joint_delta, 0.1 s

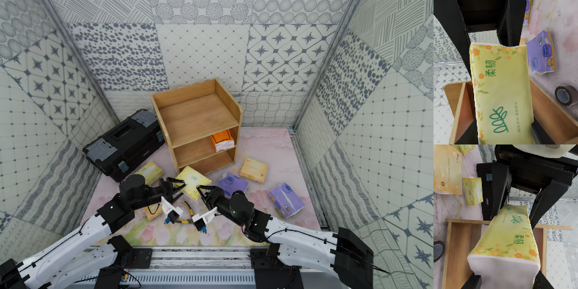R joints 60 57 24 26 6 -90, 191 -5 227, 57 81 -13, 8 10 99, 42. L joints -38 48 32 -3 24 98, 208 63 228, 43 -85 -29, -15 25 -96, 47. Camera -107 -65 881, 63 0 -78, 0 -100 0

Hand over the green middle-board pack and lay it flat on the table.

R498491502513493496539 L499501500518514506455
